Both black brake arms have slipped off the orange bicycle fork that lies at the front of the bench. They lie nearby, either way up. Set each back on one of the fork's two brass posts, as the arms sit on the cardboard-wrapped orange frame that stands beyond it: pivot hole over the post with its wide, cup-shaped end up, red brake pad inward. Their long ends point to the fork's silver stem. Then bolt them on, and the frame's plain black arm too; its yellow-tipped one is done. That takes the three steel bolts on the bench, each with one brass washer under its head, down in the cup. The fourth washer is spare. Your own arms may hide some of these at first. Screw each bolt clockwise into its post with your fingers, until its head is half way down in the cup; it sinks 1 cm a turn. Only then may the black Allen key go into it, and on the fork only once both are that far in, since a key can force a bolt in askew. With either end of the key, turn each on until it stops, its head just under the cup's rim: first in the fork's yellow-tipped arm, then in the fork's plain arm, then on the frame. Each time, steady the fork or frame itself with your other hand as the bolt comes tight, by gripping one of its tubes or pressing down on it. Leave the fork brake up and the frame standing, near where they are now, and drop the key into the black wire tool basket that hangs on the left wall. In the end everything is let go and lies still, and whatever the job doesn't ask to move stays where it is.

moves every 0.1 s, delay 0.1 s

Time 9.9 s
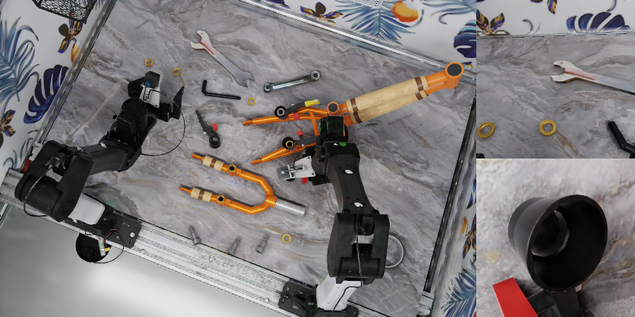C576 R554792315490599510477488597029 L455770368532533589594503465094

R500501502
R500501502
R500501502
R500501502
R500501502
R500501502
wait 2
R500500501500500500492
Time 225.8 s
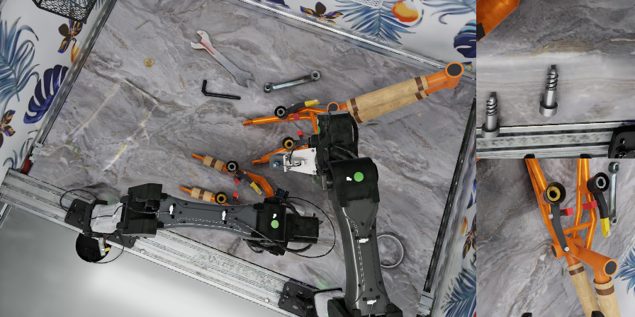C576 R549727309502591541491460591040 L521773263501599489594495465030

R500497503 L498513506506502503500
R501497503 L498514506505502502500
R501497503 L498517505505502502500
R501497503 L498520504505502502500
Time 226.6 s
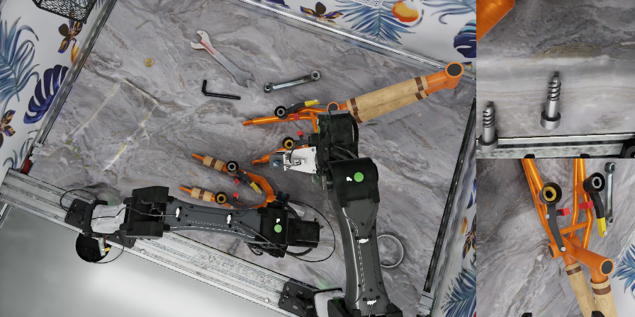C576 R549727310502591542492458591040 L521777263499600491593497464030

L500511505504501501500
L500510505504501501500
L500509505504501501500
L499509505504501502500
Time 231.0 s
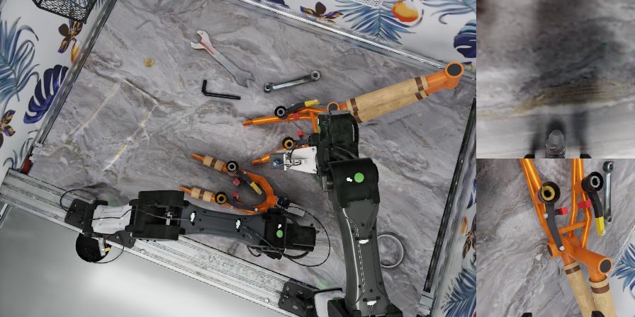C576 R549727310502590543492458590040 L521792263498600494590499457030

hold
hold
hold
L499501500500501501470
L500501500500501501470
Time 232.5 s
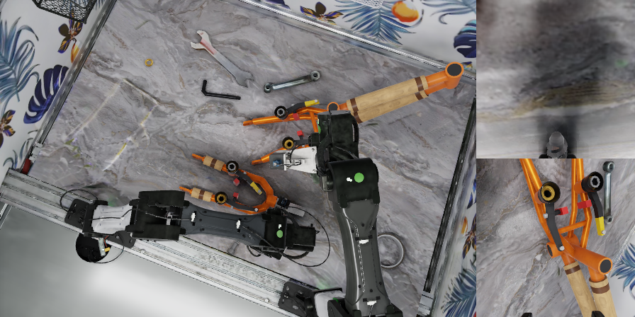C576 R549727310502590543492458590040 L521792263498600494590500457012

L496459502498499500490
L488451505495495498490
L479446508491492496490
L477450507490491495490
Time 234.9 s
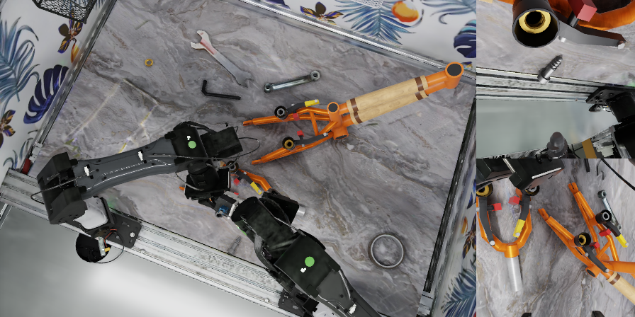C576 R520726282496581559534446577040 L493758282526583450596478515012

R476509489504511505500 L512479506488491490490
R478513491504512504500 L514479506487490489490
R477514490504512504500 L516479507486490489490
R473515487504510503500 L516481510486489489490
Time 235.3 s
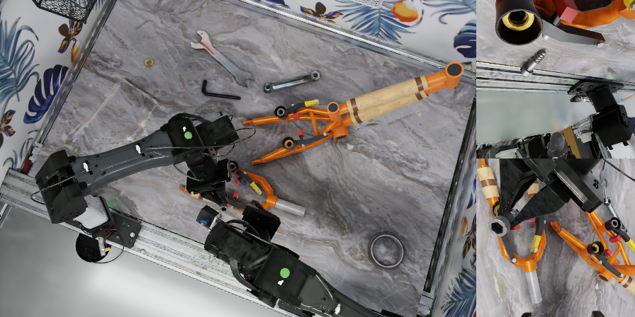C576 R509729276495578562542445572040 L496755285537575446593474526012

R482512492503509502500 L513482507488492490490
R489513500503509502500 L511489503490494492490
R492514504504508501500 L509494501492496493490
R490515505504506501500 L507497501493496494490
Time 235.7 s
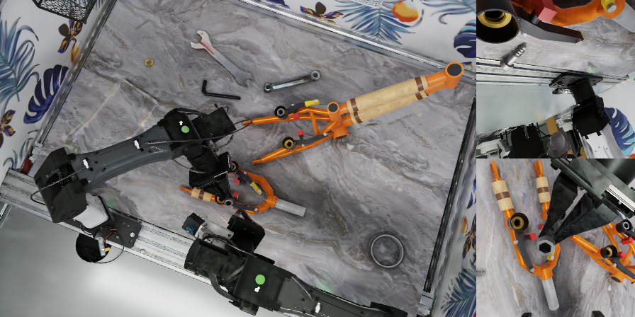C576 R503733273496577563547445569040 L498754288544569443589471535012

R489514507503504501500 L506494502494497495490
R492512509503503501500 L506490502495497495490
R494509509503502501500 L506488502495498494490
R496509510 L505487501495498495490
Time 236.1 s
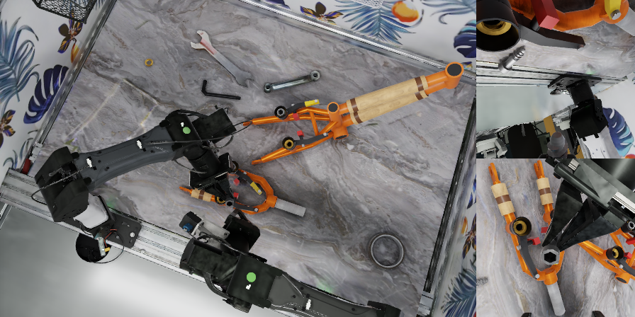C576 R501736273497577564549445568040 L499756288545568443589472536012

R497508510 L504488501495498495490
R498508510 L504488501496498495490
R497507508 L504488501496498495490
R497505506 L503488501496498496490
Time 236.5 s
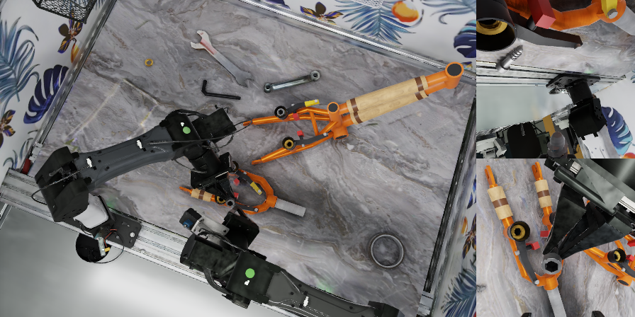C576 R501739276497576565550445567040 L499756288546568443588471537012

R497503504 L503488500495498496490
R498503503 L503488500495498496490
R498504503 L503488500495498496490
R499504503 L503488500496498496490
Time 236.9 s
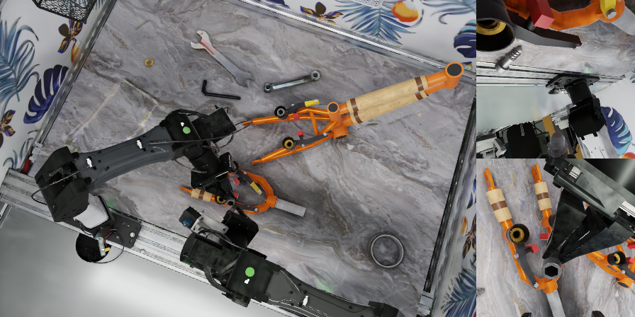C576 R501739276497576565551445566040 L499756288546568443588471537012

R499504503 L503488500496498496490
R499504502 L503489500496499496490
R499504502 L502490500497499496490
R499504502 L502490501497499496490
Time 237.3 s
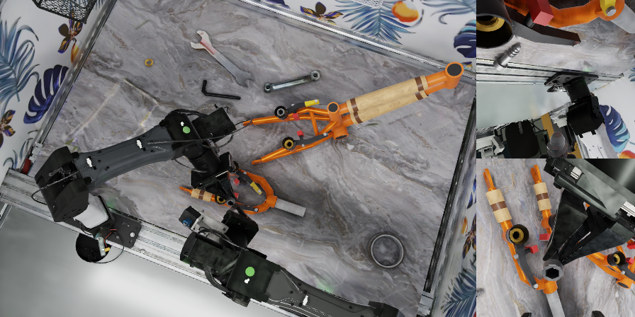C576 R501739277497576565551445566040 L499756288547567442588471538012

R499504502 L502491501498499496490
R499504502 L502491501498499497490
R499504502 L502491500498499497490
R499503502 L502491500498499497490
R499502502 L502491500498499497490
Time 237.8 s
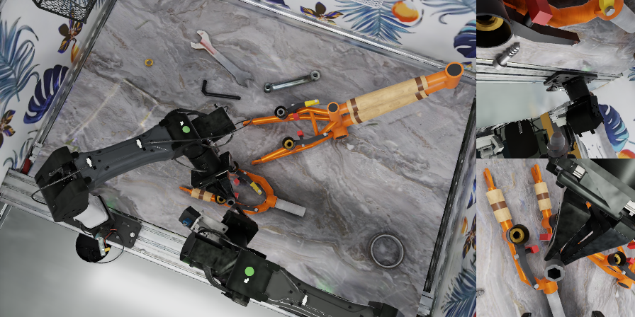C576 R500740277497576565550445566040 L499755288547566442588471538012

L502491500498499497490
L502491500498499497490
L502491500498500497490
L501492501499500497490
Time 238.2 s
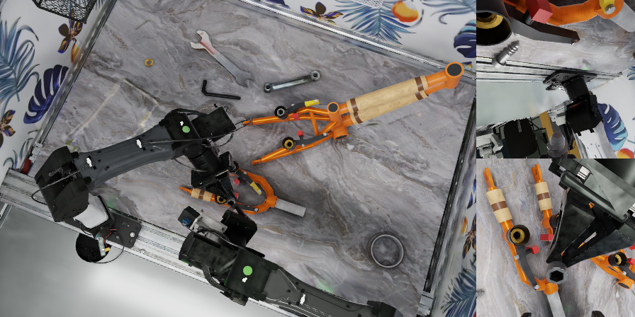C576 R500740277497576565550445566040 L499755288547566442588471539012

L501493501
L501494500
L501494500
L501494500
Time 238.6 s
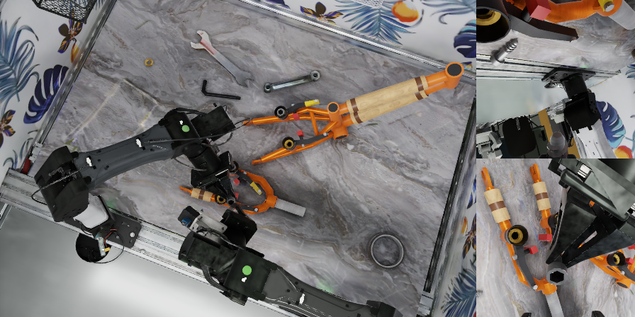C576 R500740277498575566550444566040 L500755288548565441587471539012

L501494500
L501494500
L501494500
L501494500
L501495500
L501495501
L501495501
L501496501
L501496501
L501496501
L501496501
L501496501
L501496501
L501496501
L500497500
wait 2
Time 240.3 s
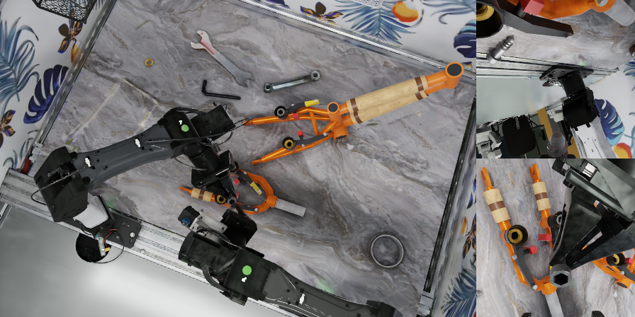C576 R500740277498575566550444566040 L500753288549564441587470539012

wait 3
R500503502
R500505505
R500510510500501500500
R500513512
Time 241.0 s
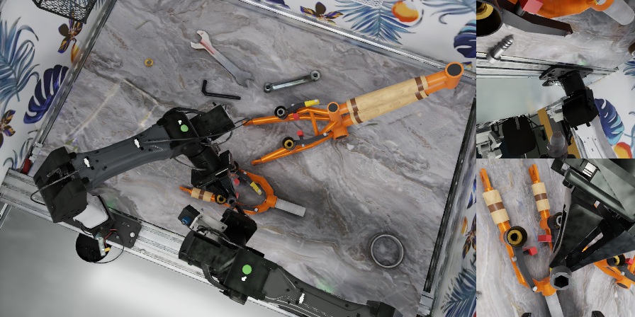C576 R500741278498575566551444565040 L500753288549564441587469539012

R499513511499500501500
R498511509
R496509508
R495509506
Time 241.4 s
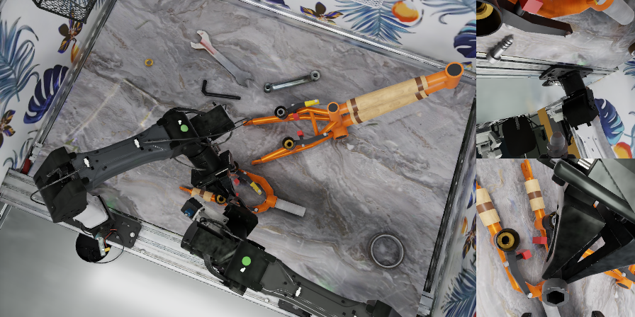C576 R501744282500575567552443564040 L500753288549564441587469539012

R495508504
R496508504
R496508504
R497509504
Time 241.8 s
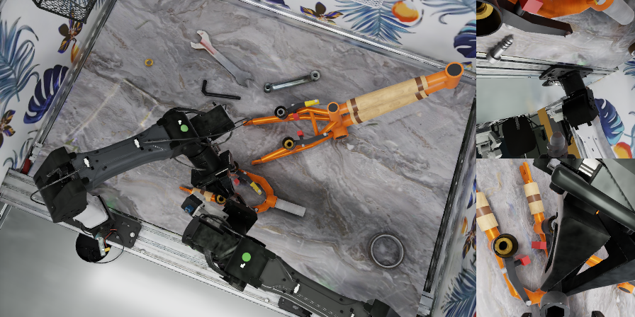C576 R501746284500574567552443564040 L500753288549564441587469539012

R496508502
R496506500
R496504499
R497504499
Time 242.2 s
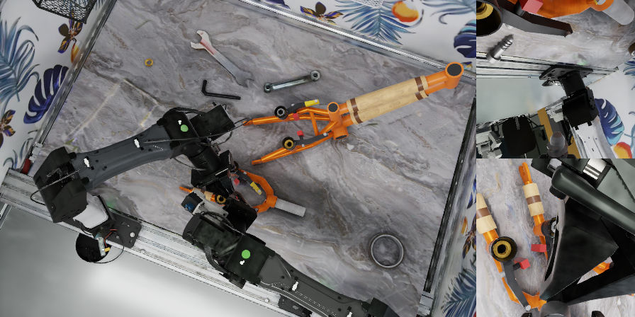C576 R501747285500574567552443564040 L500753288549564441587469539012

R498504499
R499503499
R499502499
R499502499
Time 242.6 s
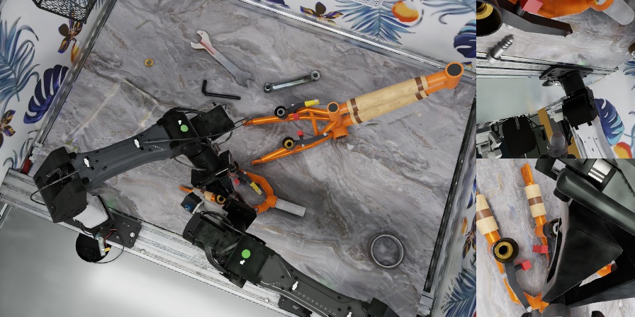C576 R500748285499575566552444564040 L500753288549564441587469539012

R499502499
R499502499
R499502499
R499502499
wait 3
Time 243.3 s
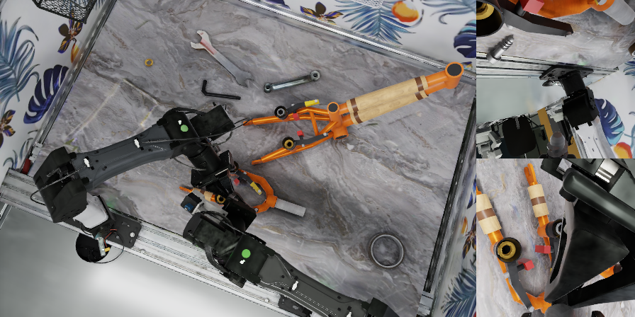C576 R500748285498575566552445565040 L500753288549564441587469539012

hold
R501500500500501500460
R501500500500501500460
R501500500500501500481
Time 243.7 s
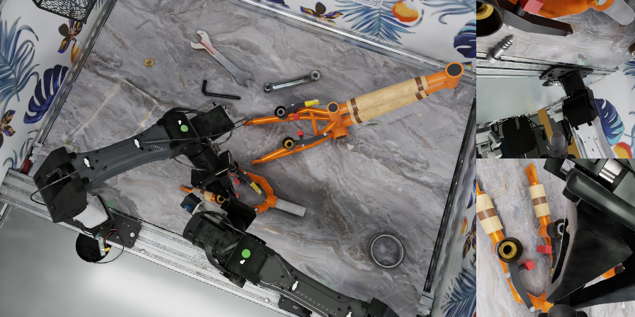C576 R500748285498576565551445566020 L500753288549564441587469539012

R501499500500501500481
R501499500500501500481
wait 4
L500500500500500500520
L500500500500500500520
L500500500500500500517
R500498501
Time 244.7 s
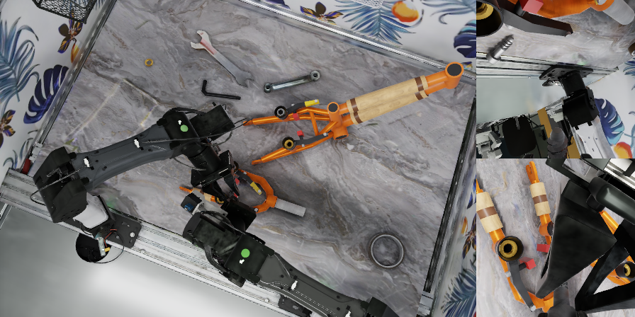C576 R500749285498576565551445566020 L500753288549564441587469539031

R499497501
R499497501
R499497501 L497497504
R499497501 L495493507
R498498502499498499490 L488486514
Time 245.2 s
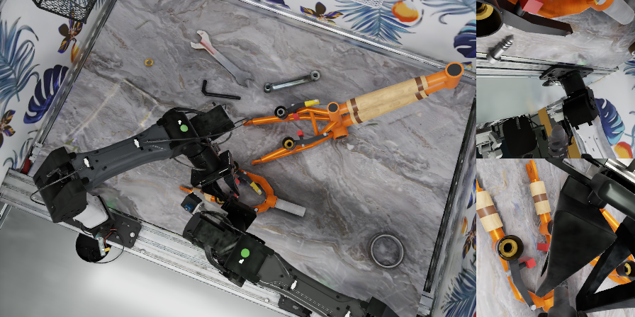C576 R500749284499576565552445566020 L499753288549564441587469539031

R497499503496495498490 L485478519501499499500
R494500505491491496490 L477476522504497497508
R492501505487487494490 L469477521506496497508
R492501502488487495490 L472483513506497497500
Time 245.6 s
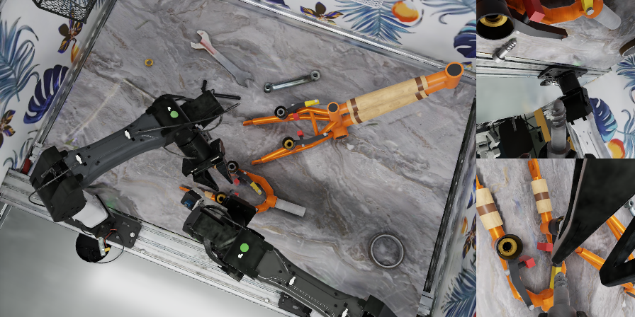C576 R500749286499579561549447569020 L494748295552564444585467542037

R492503499487486495490 L469489512508496498500
R493504498486485495490 L466495514509495499500
R492503499486485495490 L462498517511493499500
R492504499486484495490 L460498519513492500500
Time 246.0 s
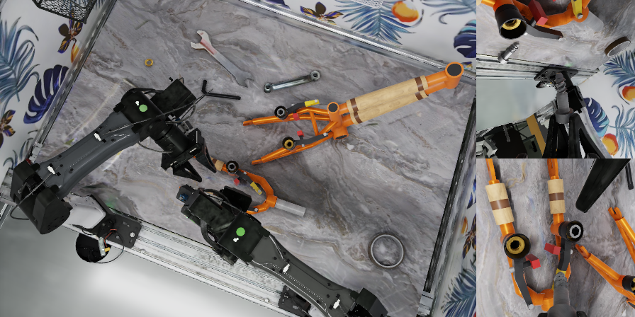C576 R498750288498586551539454580020 L484742300560565453580459544039

R492505498486483496490 L459498519514493500500
R492505498485483497490 L459498520514493501500
R492504498485483498490 L458499520513493502500
R491504497485483499490 L458500518513493503500
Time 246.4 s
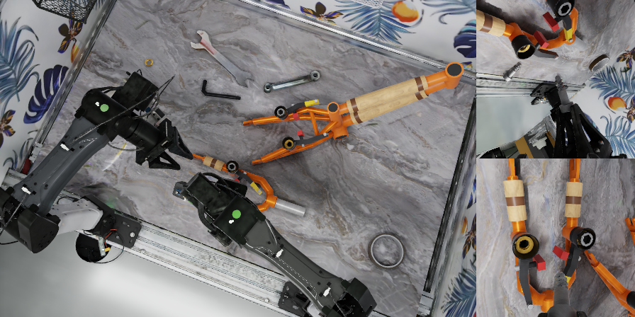C576 R497751290496592539528464589020 L472739307567568470573449547039

R492504496486483500490 L460500516513494503500
R494504494488486500490 L471502510510497503500
R493506495486485500490 L483504505505500503500
R491508496484484500490 L493506501502502503500
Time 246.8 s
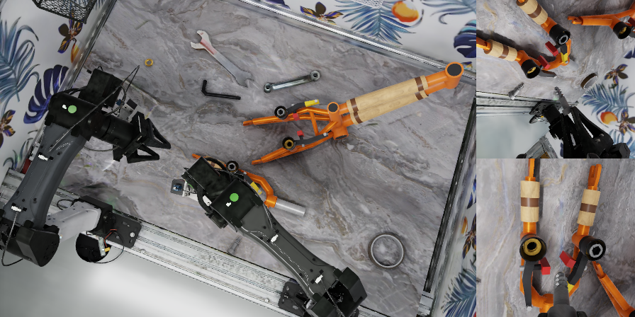C576 R495752292493596529519473594020 L461737311569570484568444547039

R491513497484486499490 L496506502500502504500
R494517494485488498490 L497506503500501503500
R496515491488490498490 L497506503500500503500
R497512491491492499490 L497506504500500503500
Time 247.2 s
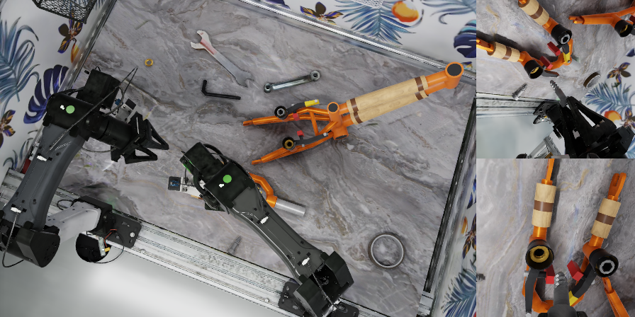C576 R493756293494599515508486599020 L460737311569570484569443544039

R497509493493494500490 L497506504500500503500
R497508494494496500490 L497506504500499503500
R497510495494497499490 L498506504499499503500
R497510495494497499490 L498505504499499503500
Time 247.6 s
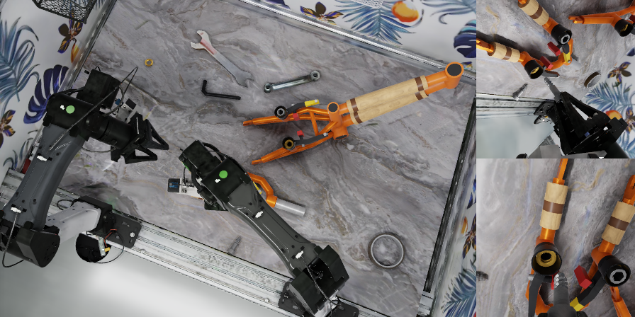C576 R493759293495599510505490599020 L460737311569570484569442544039

R497510495494497499490 L497505504499499503500
R497506495495497500490 L497505504499499503500
R498503495496497500490 L498505504499499503500
R498500495497497501490 L498505504500499503500
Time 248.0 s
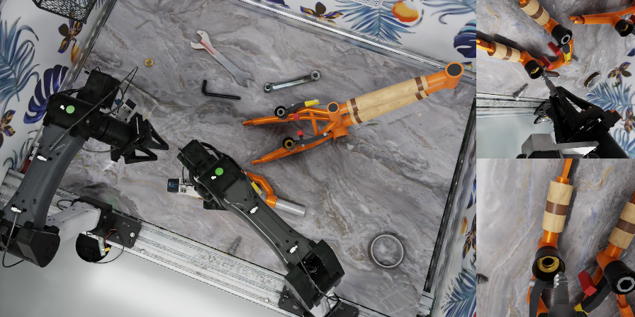C576 R492762293497600508505492600020 L460737311569570484569443544039

R498500495497497501490 L498505504500499503500
R498500495497497501490 L498505504499499503500
R498500495497497501490 L498505503499499503500
R498500495497497501490 L498505503499499503500
R498500495497497501490 L498505504499499503500
R499500495497498501490 L498505503499499503500
R499500496 L498505503499499503500
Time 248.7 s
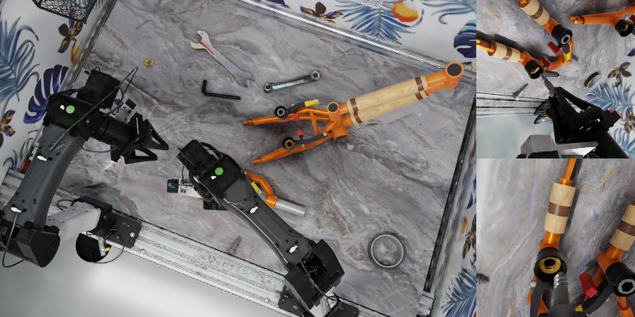C576 R492762292496600507503493600020 L460737311569570484569443544039

R500501497 L498505504499499503500
L498505504499499503500
L498505504499499503500
L498505504499499503500
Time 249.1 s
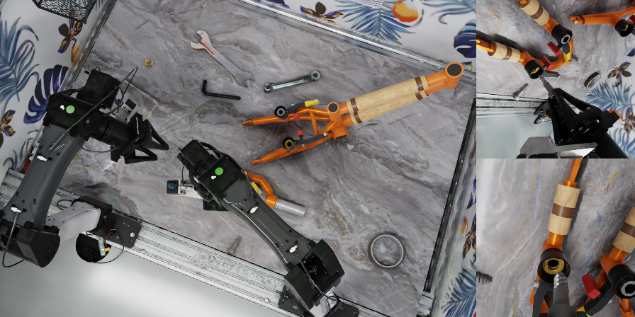C576 R492762292495600506503495600020 L460737311569571484569443544039

R502504499498500499490 L498505504499499503500
R504507499497500498490 L498505503499499503500
R505510499497500497490 L498503503
R504510498497500497490 L499502502
R504510498497500497490
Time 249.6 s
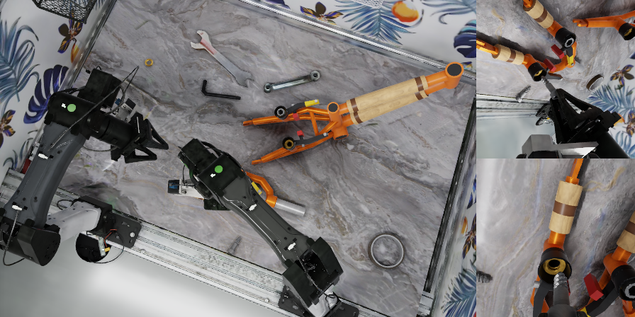C576 R492764292497600504503497600020 L459738311568572483570444544039

R504511497497500497490
R503512497496500497490
R503511497497500497490
R503509497497500498490
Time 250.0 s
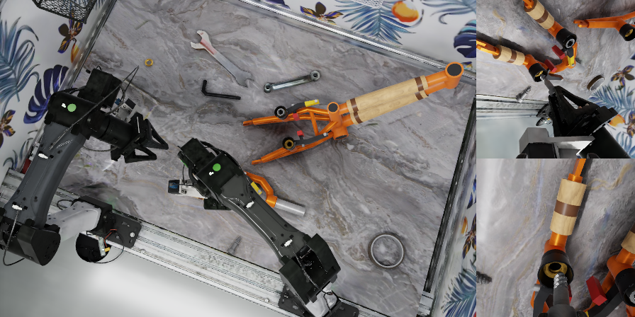C576 R493766292498600502503498600020 L459738311567572483570445544039

R503505497
R503503497
R503504497
R503503497
R503503497
R503503497
R503503497
R503504497
R503503497
R503503497
R502503497
R502503497
R502503497
R502503497
R502503498
R502503497
R502503497
R502503498
R502503498
R502503498
R502503498
R502503498
R502503498
R502503498
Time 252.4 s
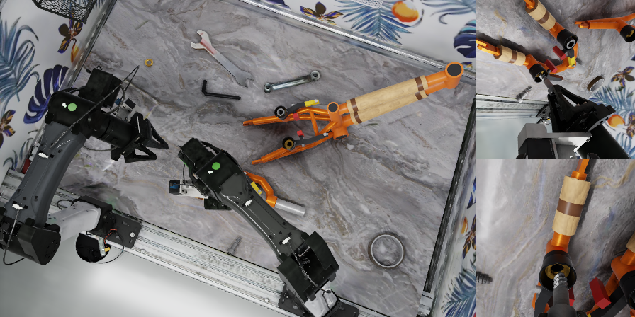C576 R493767292499600500503500600020 L459738312567572483571445545039

R501502499
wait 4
R500502500
R500504500499500499490
R500506500
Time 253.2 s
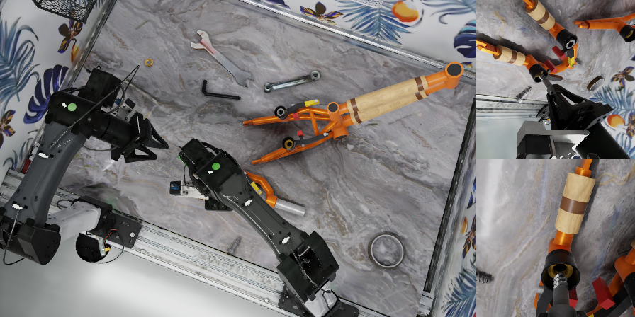C576 R493768291500600499503501600020 L459738312567572483570445545039

R499507501
R499507501
R499507501
R499508501
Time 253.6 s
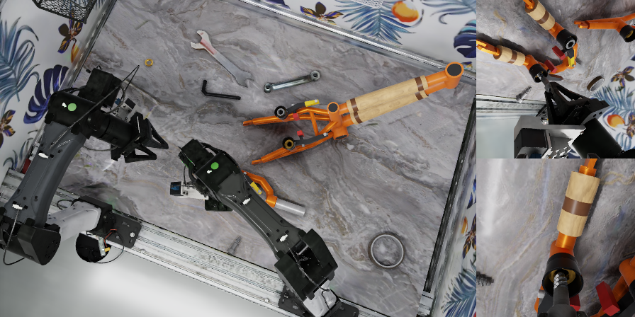C576 R494770291501600498503502600020 L459738312567572483570445545039

R500509501
R500510501
R501511500
R501511500
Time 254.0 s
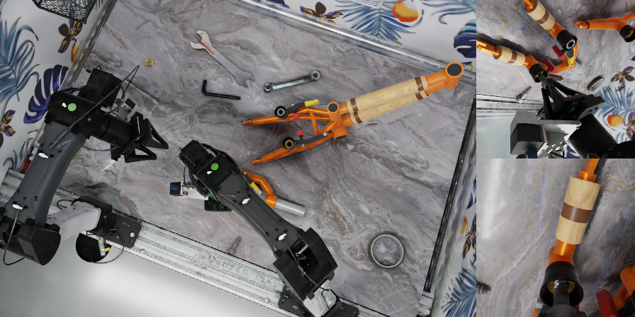C576 R493772291500600498503502600020 L459738312567572483570445545039

R501510500
R501509500
R501509500
R501509500
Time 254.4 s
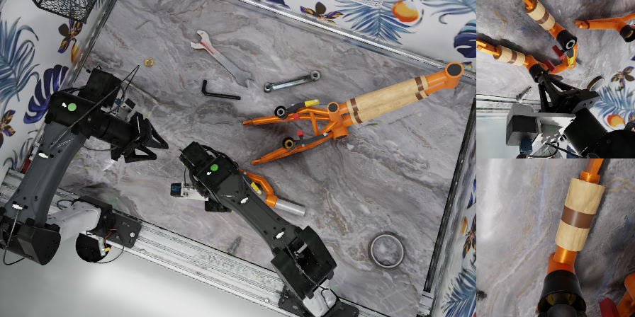C576 R493775291500600498503502600020 L459738312567572483570445545039

R501508500
R501508499
R501508499
R501508499
R502508500
R501508500
R501508500
R501508500
R501507500
R501508500
R501507500
R501508500
R501508500
R501504500
R501501499
R501502499501523498490
R501502499500546498490
R501503500500566498490
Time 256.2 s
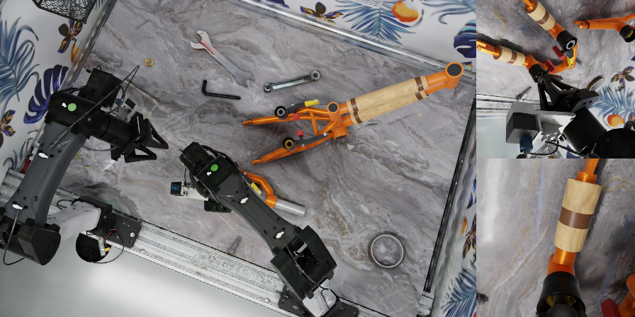C576 R493776291500600498511502599020 L459738312567572483570445545039

R502503500500576498490
R501503500500581498490
R501503499500583498490
R501503499500584499490
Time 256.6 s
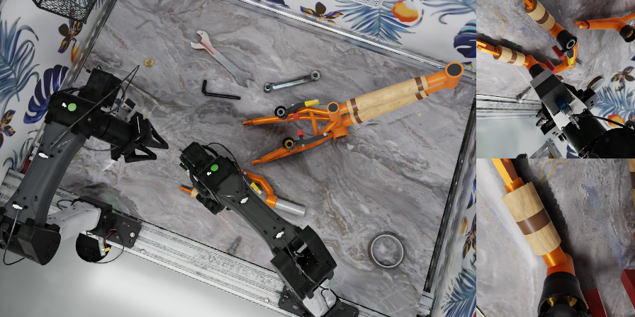C576 R493776291499600498572502570020 L459738312567572483570445545039

R501503499500585499490
R501503499500585499490
R501503499500585499490
R501503500500586499490
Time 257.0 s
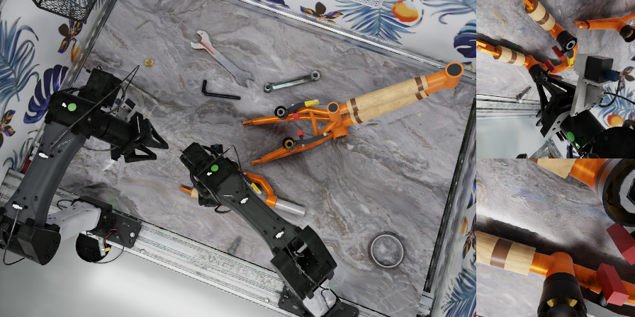C576 R493776291499600498600501497020 L459738312567572483570445545039

R501503500500586499490
R500503500500586499490
R500503500501586499490
R500502501501563499490
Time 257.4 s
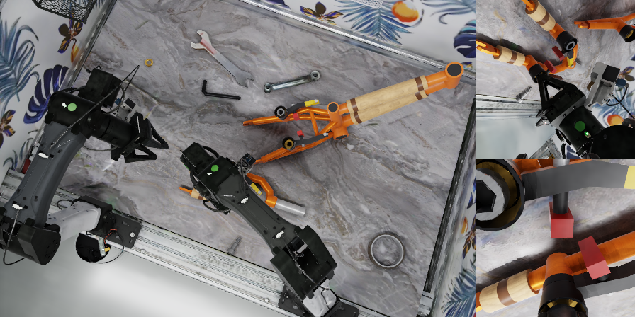C576 R493776291499600498567499426020 L459738312567572483570445545039

R500502501501539499490
R500502501501520499490
R500502500502511499490
R500502500502506499490
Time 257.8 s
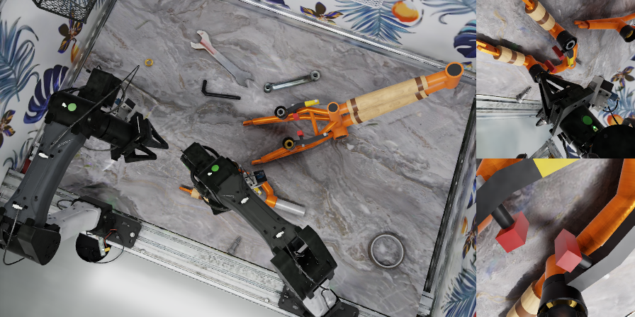C576 R493777291499600499533499406020 L459738312567572483570445545039

R500502500502504499490
R500502500501503499490
hold
hold
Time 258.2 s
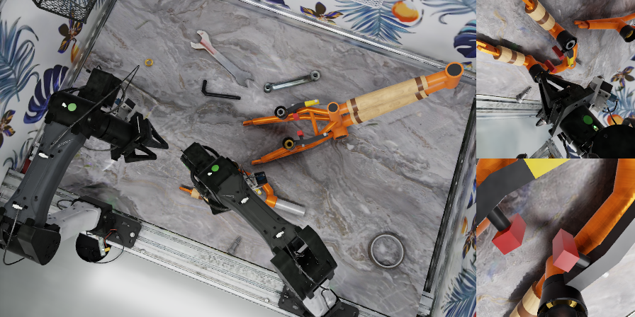C576 R493777291499600499530499405020 L459738312567572483570445545039

hold
hold
hold
hold
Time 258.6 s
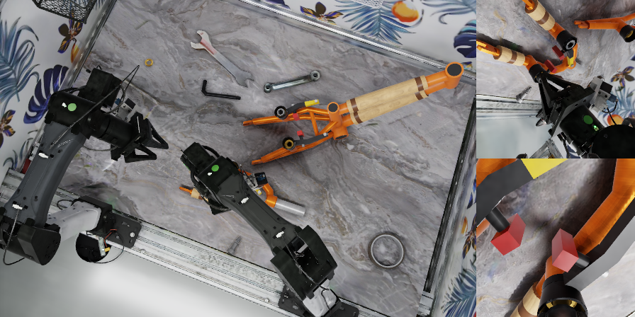C576 R493777291499600499528499404020 L459738312567572483570445545039

R499502500501500500514
R499502500501499500509
R499501500501499500508
R499498501
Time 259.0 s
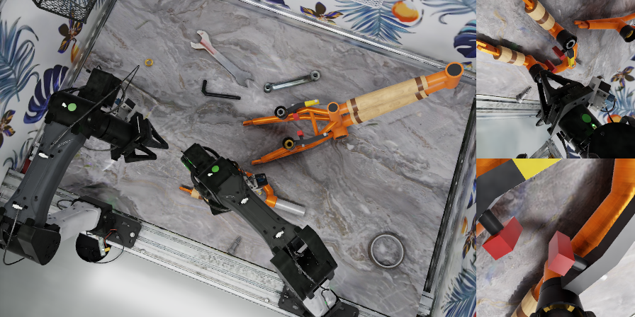C576 R493777291499600499528499404030 L459738312567572483570445545039

R499498501
R499498501
R499494501
R500489500
R499480501503499501500
R499472502505499503500
R499464502508499505500
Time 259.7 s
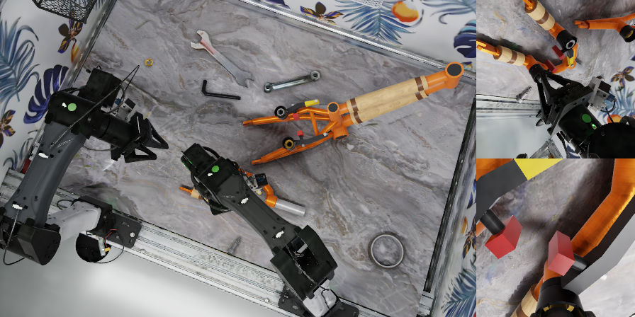C576 R493777291499600499528499404030 L459738312567572483570445545039

R498456505511499508500
R498460505510499507500
R499471504507499504500
R500482503504499502500
